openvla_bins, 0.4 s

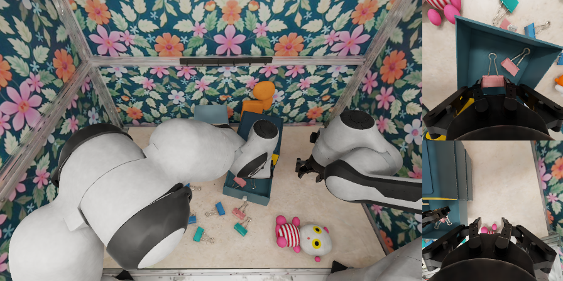R 355 130 773, 4 55 83, 96 22 -19, 51. L 171 126 879, 6 49 87, -100 1 6, 48. Camera 889, -1 -65 -76

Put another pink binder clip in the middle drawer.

128 128 128 128 128 128 153 128 139 141 128 127 128 186
